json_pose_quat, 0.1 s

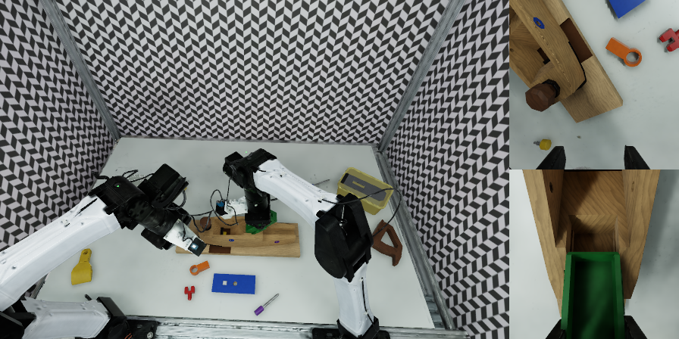R 286 -58 120, 0 -10 -100, 100 2 0, 39. L 208 151 176, 21 -16 -97, -82 52 -26, 45. Camera -110 -51 817, 65 2 -76, 4 -100 1
{"right": {"position": [0.286, -0.058, 0.120], "rotation": [0.034, 0.699, 0.713, -0.034], "gripper": 0.039}, "left": {"position": [0.208, 0.151, 0.176], "rotation": [0.054, -0.476, 0.869, -0.121], "gripper": 0.045}}

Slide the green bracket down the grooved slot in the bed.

{"right": {"position": [0.286, -0.052, 0.115], "rotation": [0.033, 0.699, 0.713, -0.032], "gripper": 0.000}}
